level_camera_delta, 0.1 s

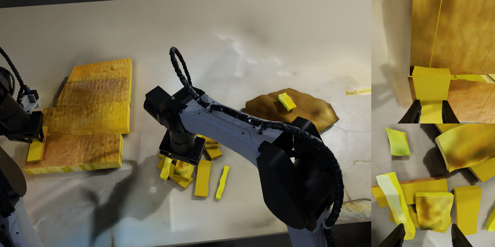R -8 653 300, 0 100 0, 94 0 -33, 60. L -422 646 356, 1 100 -1, 100 -1 9, 29. Camera 707, 0 84 54, 100 0 0

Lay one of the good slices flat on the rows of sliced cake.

R501500499500500500500 L502500501501501501498
